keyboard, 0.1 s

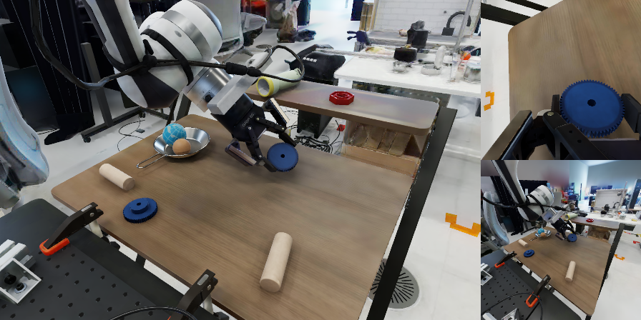R 71 341 530, 69 69 -21, -63 43 -65, 62. Camera 401, -2 55 84, 100 4 0

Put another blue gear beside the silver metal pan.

> a6 w4 i4 e2 j1 x40
